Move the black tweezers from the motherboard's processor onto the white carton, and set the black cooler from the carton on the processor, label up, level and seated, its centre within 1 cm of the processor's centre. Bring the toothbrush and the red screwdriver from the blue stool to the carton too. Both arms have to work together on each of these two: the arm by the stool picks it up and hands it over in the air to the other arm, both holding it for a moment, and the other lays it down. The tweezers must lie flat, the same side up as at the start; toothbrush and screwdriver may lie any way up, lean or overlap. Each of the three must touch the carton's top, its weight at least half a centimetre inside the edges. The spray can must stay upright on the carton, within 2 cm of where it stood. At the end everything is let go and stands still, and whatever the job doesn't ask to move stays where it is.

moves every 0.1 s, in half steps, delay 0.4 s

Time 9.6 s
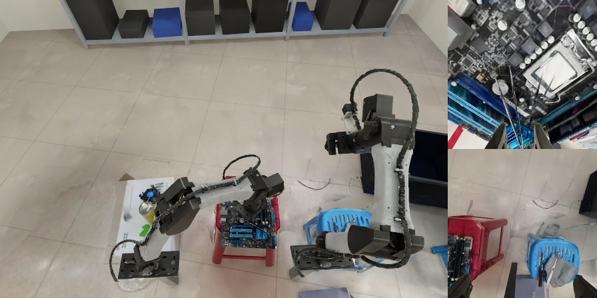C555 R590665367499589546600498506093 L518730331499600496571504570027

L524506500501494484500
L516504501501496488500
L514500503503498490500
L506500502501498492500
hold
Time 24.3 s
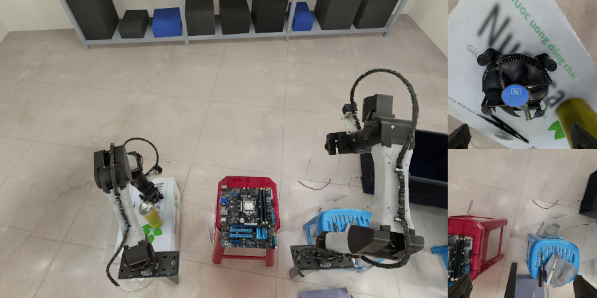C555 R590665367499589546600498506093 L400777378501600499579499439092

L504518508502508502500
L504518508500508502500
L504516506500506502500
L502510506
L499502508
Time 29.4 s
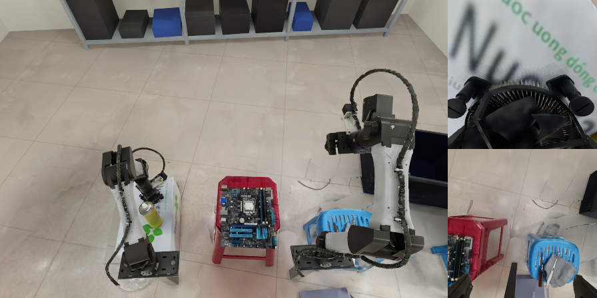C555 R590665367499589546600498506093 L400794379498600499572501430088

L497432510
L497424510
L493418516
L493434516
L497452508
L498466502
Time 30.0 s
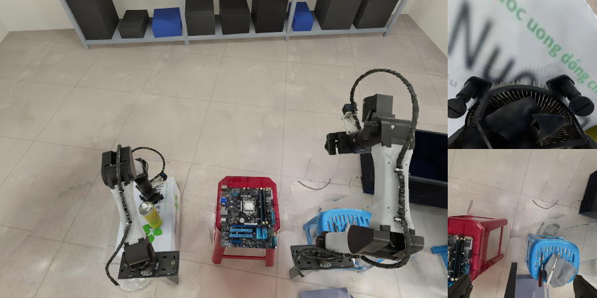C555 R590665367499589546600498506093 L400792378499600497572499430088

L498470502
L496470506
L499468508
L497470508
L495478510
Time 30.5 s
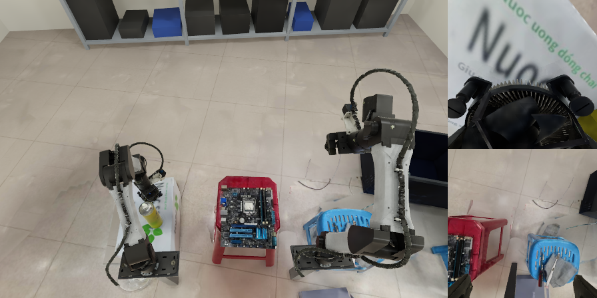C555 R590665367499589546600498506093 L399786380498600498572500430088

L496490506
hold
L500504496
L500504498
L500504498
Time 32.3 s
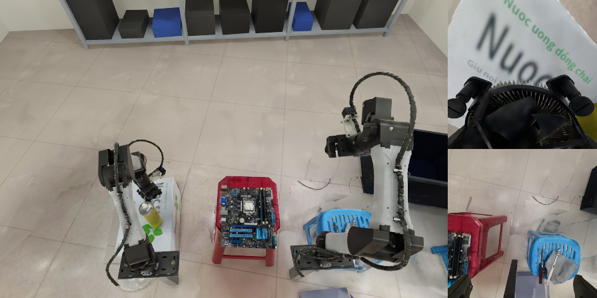C555 R591669365500590543600498505093 L401782380497600499571501430088

R511538483498496500500 L560424496500508498500
R507526490 L546442495498506498500
R507528488500496500500 L546442493498506498500
R507530488500496500500 L549438489498508498500
R509540481496496500500 L557426488500510498500
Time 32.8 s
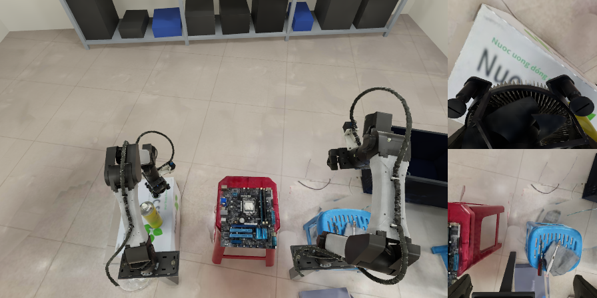C555 R594678359501593538600498504093 L412771383497600500566502424088

R507530488 L546436493502508498500
R507530488498496500500 L546436491502508498500
R507534488498496500500 L547438483500510498500
R509542483496498500500 L555430477498512498500
R505530488 L545440481500510498500
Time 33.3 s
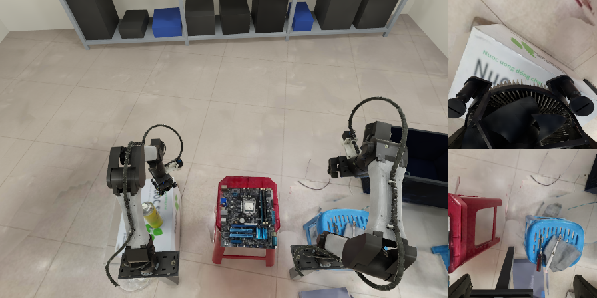C555 R597687355501594533600498504093 L424759382497600499559501419088

R507530490496498500494 L549438481500510498500
R509534487496498500494 L549438477500510498500
R511544481494498500488 L554432473498512498500
R509534485494498498488 L545442479500510496500
R509532487496496498488 L547442477500510496500
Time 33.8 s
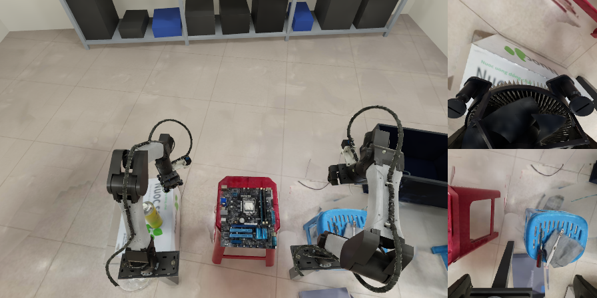C555 R598695352500596528600498505092 L433748380497600500552502414088

R511534487496496496488 L551438477500510496500
R515548481492498497488 L561430474502512496500
R511536483492498497488 L551438485504510496500
R515542483492498497488 L553438485504510496500
R519554481488498497488 L555438483504510496500
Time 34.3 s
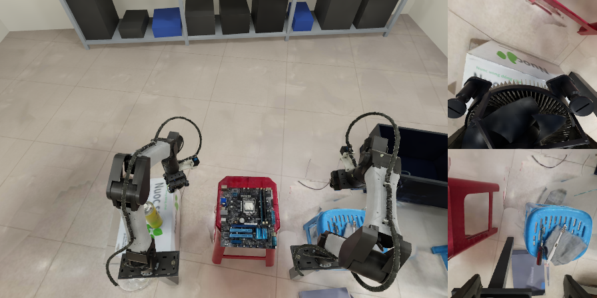C555 R600702350500597524600499505073 L442739374497600499544500410088

R517552481488500499488 L545446483502508496500
R519560479486498499490 L555442481504510496500
R521564479486498497495 L559442478504510496500
R524578472482498497500 L566440472504512496500
R524582470480498497500 L572440469504512494500
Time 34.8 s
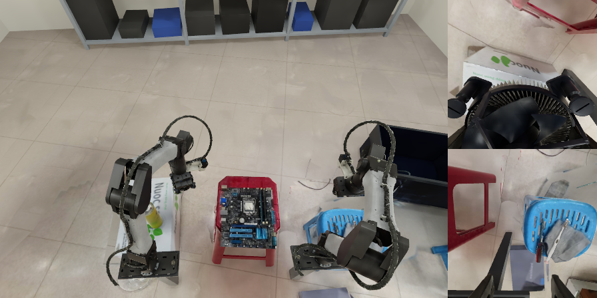C555 R602711346500598517600499505051 L452731369497600499536500407088

R528582472480498495500 L574442467504512494500
R528580472482498495500 L574446467502510494500
R528580470482498495500 L576452467502510494500
R530580470482498495500 L578456465502510494500
R530578468482496495500 L580464465502510494500
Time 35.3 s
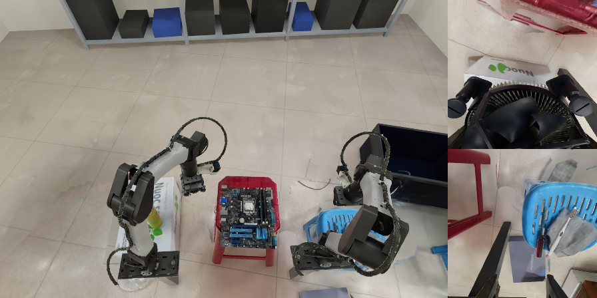C555 R605726341499600506600501504044 L464724363496600499525500403088

R530578466482496495500 L582470467500510494500
R530576464484496495500 L584480469500510496500
R530576460484496497500 L584492471498508496500
R529576458484496497500 L584508471496508498500
R529574456484496497500 L584514473496508498500
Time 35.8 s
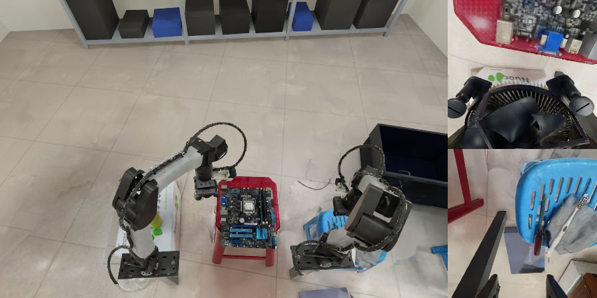C555 R610742336500600493600500503044 L479717355497600501515501401088

R529572454484496497500 L587518477498508498500
R529570450486494497500 L589518480498508496500
R531568446486494497500 L587524485498506496500
R527564446486494497500 L583528489498506496500
R520544461490494497500 L562522492
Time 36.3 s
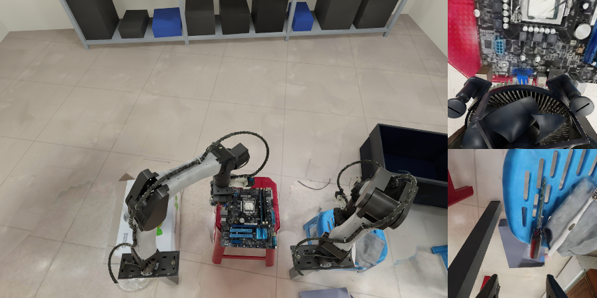C555 R614756329499599484600501502044 L493716349498600501506501400088

R514530469492492497500 L556520497498502496500
R510520473494492498500 L550518499
R504520472492494500500 L552518501500502494500
R498518468490496505500 L546520497
R492514470490496505500 L540514498
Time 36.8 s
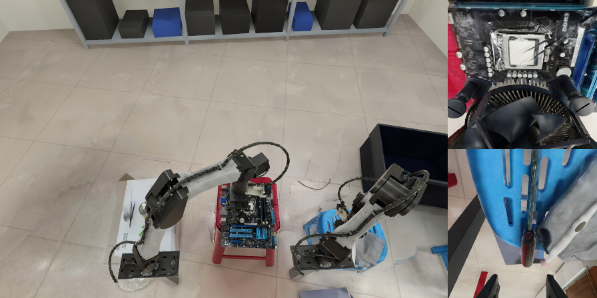C555 R620770320501597476600500501044 L508722344497600501498501400088

R490508475490496505500 L538512502500502496500
R489504479492496504500 L536510504
R485502479492498506500 L534512504
R483502479492498506500 L530514502
R483502479490498507500 L530514502498502496500
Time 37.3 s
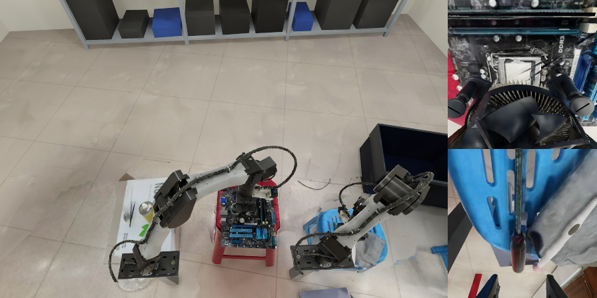C555 R622773318503597476600497503044 L514724343497600501497500400088

R485502481492498506500 L528512500
R487500485494500506500 L524510500
R489498489496500504500 L520506501
R492498493 L520504501
R496498496 L518504503
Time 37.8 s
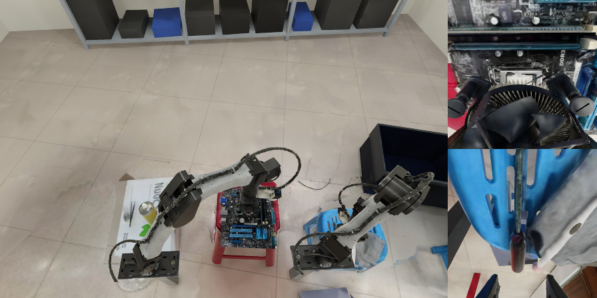C555 R622774317504597475600497504044 L518726344498600501496501400088

L518504503
L516506501
L510504499
R502500504 L506502500
R502500504
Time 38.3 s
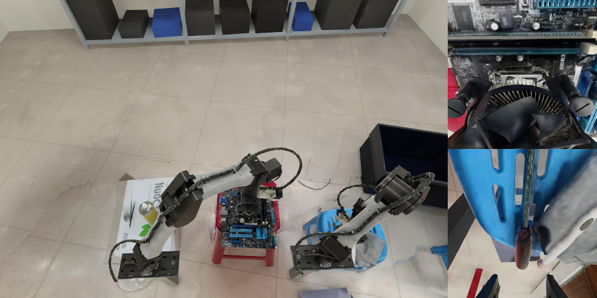C555 R621774315501596473600500504044 L519727344498600501495500400088

R502500504
R502500504
R502500504
R502500504
R506516500500502500500 L498514500
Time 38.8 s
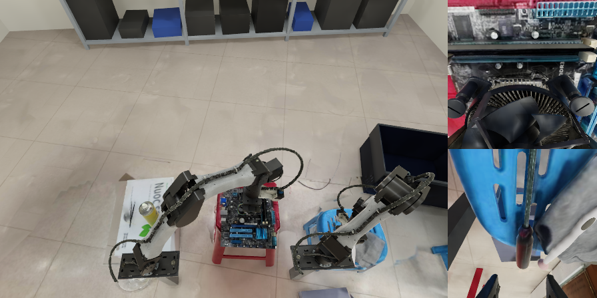C555 R620774315501596472600500504044 L520727344499600500495500400088

R508534496500506500500 L494528500
R508548494 L494534500
R510548493502506496500 L488534497
R514540497504504494500 L492526499
R518532503505502492500 L492522499
R516524503506502494500 L490522497
R514522503504500494500 L488522495
R512522501504500496500 L486522495
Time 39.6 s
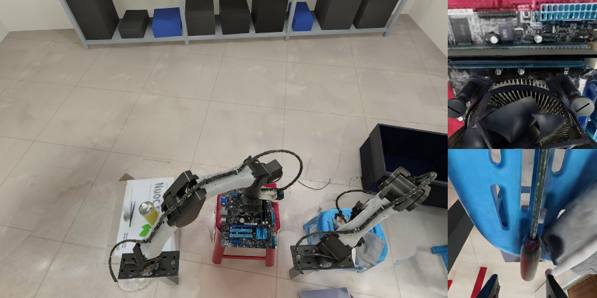C555 R619779313498595470600503501044 L521730344501600500495500400088

R510522499 L488522495
R508518500 L488520495
R508514500 L486518493498500506500
R506514500 L486518493498500506500
R506512500 L486516495498500506500
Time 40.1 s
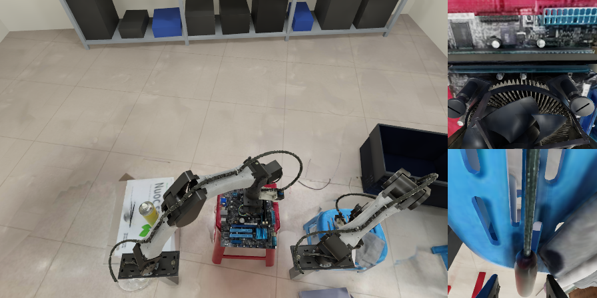C555 R620784312499596471600501500044 L521731344502600501495501400088

R504508500 L486514495
R504506500 L488512497
R504504500 L490508499
R504504500 L496504500
R502504500 L496502500
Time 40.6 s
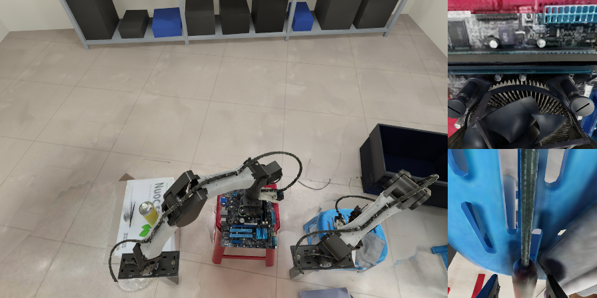C555 R621786312499596472600501500044 L521733344501600501495501400088

R502504498 L496502500
L496504500
L496502500
L496502500
L496502500
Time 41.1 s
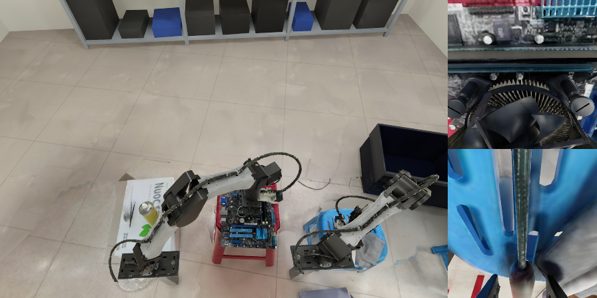C555 R621787312500596473600500500044 L520733344500600500495500400088

L496502498
L498502498
L498502498
R498500500500500500494 L496502500500500502514
R500500500500500500494 L496502500500500502506
R500500500500500500488 L498502500500500500505
R500500502500500500488 L504496502
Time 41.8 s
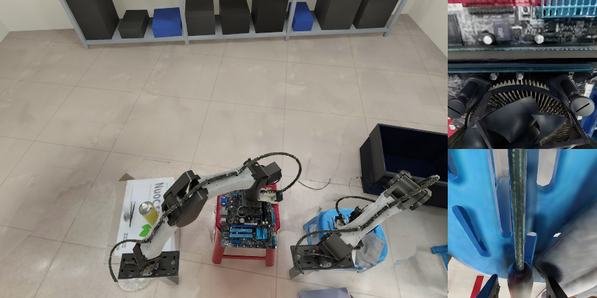C555 R622787312501596473600500500044 L520733344500600500495500400088

R498500500500500500488 L506494502
R498500500500500500488 L506494500
R500500500500500500488 L506494500
R502500502500500500488 L506496500
R500500502500500500494 L506496500
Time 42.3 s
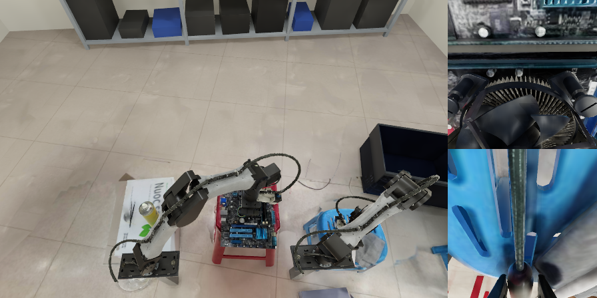C555 R622787312501596473600499500028 L519734344498600501495501400092

R498500500500500500494 L506496500
R500486500500500500494 L504480500
R500474500500500500504 L502464500
R504454502 L502438500
R504436504 L504416500
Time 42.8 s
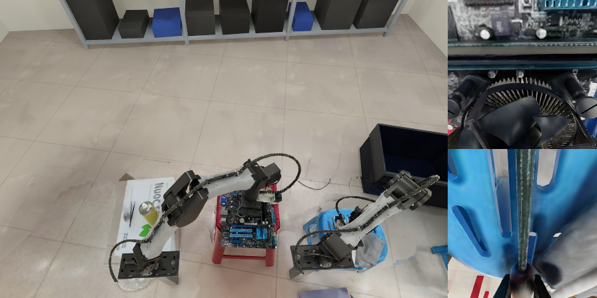C555 R622787312501596473600500500022 L519734344499600501495501400092

R502436502 L502414498
R496446496 L496422494
R490468493496500504500 L492444495
R487480491496500506500 L492458495
R490488493 L494466494
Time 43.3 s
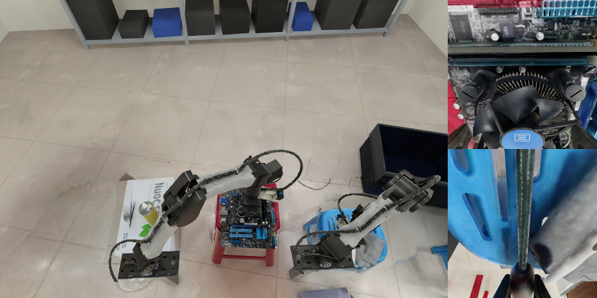C555 R623781313502597474600498500022 L521729344499600501495501400092

R494490496 L498470496
R498490500 L500470498
R500490500 L502470500
R500492500 L502472502
R500494502 L502478502
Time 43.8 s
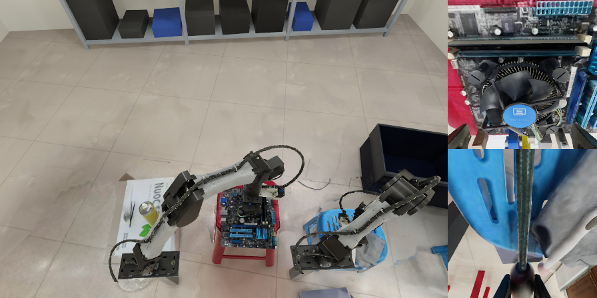C555 R622777312501596473600499500022 L520724344498600500495500400092

L502490500
hold
L500506500
L500506500
L500506500
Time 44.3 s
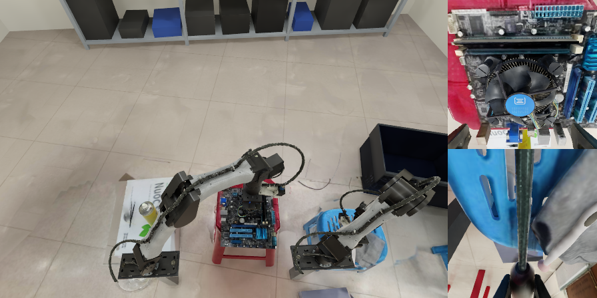C555 R622776312500596473600500500022 L520720344500600501495501400092

L500506500
L500506500
L500506500
L500506500
L500506500
L500506500
R491490513 L498496500494490502500
R479480523500500502500 L496486498488480503500
R462468536500500506500 L492480497482468501500
R446460541499502510500 L482484497476458503500
R435454542499506514500 L470494496472452506500
R428450541499508518500 L468496494472450504500
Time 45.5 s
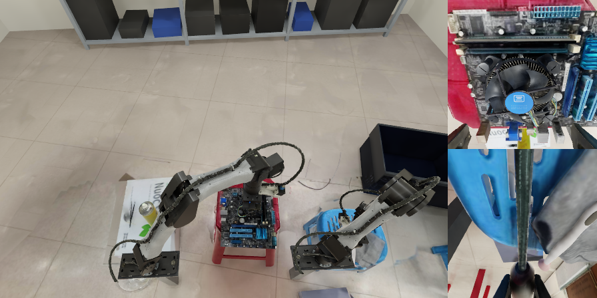C555 R621775313501596473600500501022 L520718344501600500496500400092

R441462526497510516500 L475502490476462503500
R437460520497512518500 L481502489478466501500
R431456520495510518500 L481500487480468501500
R422448529497508518500 L477496487480466501500
R441460524497508516500 L479494491486474501500
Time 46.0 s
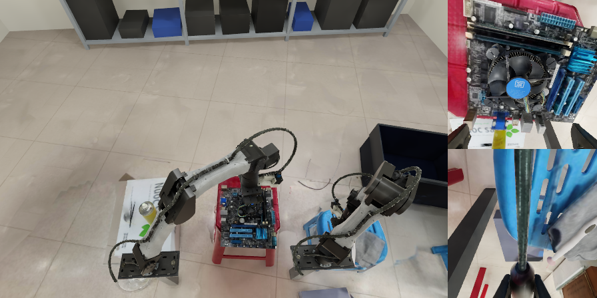C555 R613767322499597474600503506022 L518713344505599490520489403092

R439460518497510518500 L480488493486474499494
R433456514495510520500 L482480493488472495494
R423444523495508520500 L480478493486468493488
R439456522497508516500 L484478495490474493488
R439456518497510518500 L488480497491474491488
